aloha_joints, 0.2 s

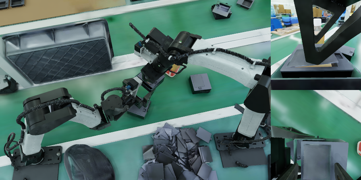R joints 53 107 100 -62 -4 11, 254 -64 175, 16 34 -93, 69 -71 -14, 57. L joints -70 121 49 70 -22 -1, 237 -46 124, 67 -75 -3, -75 -67 0, 82. Camera -148 7 884, 43 -1 -90, -7 -100 -2
[-1.215, 2.106, 0.852, 1.228, -0.378, -0.013, 0.88, 0.925, 1.865, 1.748, -1.075, -0.075, 0.194, 0.61]

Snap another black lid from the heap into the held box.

[-1.220, 2.111, 0.848, 1.234, -0.400, -0.016, 0.64, 0.925, 1.865, 1.748, -1.075, -0.075, 0.194, 0.61]
